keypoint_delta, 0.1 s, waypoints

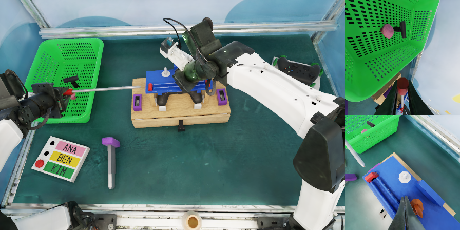R -8 539 416, -48 78 40, 64 -1 77, 0. L -361 548 378, 17 61 77, -4 -78 63, 19. Camera 708, -4 88 47, 100 5 0

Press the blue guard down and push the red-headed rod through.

R501508496502504496502504496 L508507497500512491500492506
